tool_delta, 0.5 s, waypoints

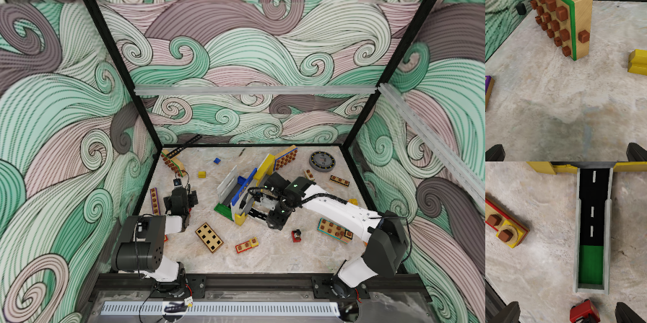R 123 748 332, -19 98 3, 50 7 86, 75. L -305 816 484, -31 52 80, 95 9 31, 95. Camera 876, -1 76 65, 100 1 0

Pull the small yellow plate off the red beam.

R519459517509503444501 L500500500500500500501
